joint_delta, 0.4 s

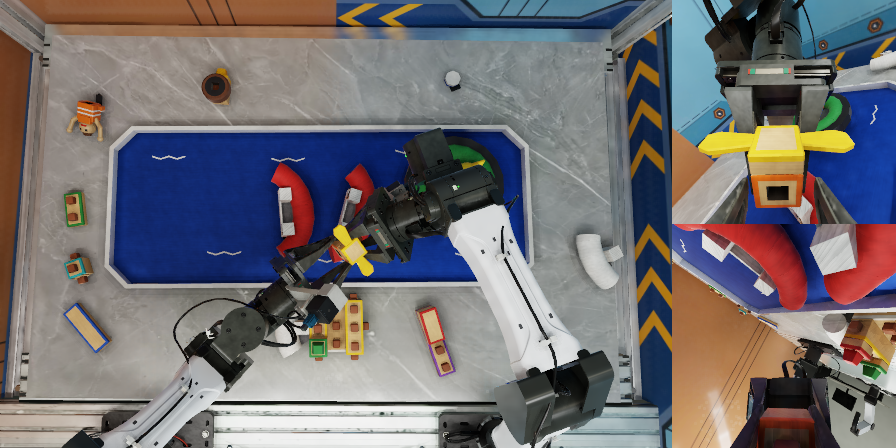R joints 20 123 104 -73 -58 57, 339 -32 156, -29 80 -53, -71 -55 -45, 31. L joints -43 97 33 57 8 28, 321 -16 161, 64 -76 -10, -71 -54 -46, 49. Camera 301 -10 860, 10 -1 -100, 1 -100 1

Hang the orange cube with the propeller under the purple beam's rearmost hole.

R500500500500500500469 L502501501504502499496
